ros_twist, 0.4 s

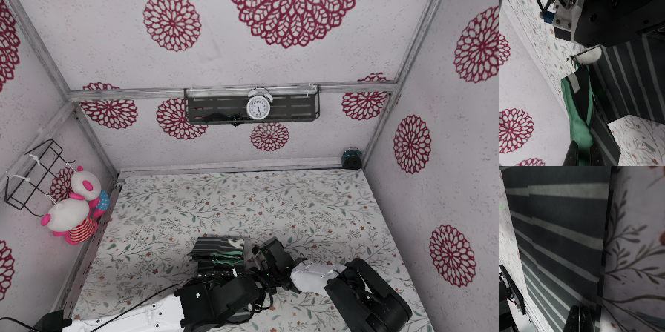R 222 -20 19, -3 73 -69, 6 -68 -73, 3. L 234 28 160, 78 -5 -62, -57 35 -75, 11. Camera -61 -44 887, 69 -1 -72, -3 -100 -2

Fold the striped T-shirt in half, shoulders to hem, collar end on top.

right_twist: {linear: {x: 0.000, y: 0.000, z: 0.000}, angular: {x: 0.00, y: 0.00, z: 0.00}}
right_gripper: {position: 0.002}
left_twist: {linear: {x: -0.104, y: -0.007, z: -0.047}, angular: {x: -0.02, y: -0.26, z: 0.08}}
left_gripper: {position: 0.000}
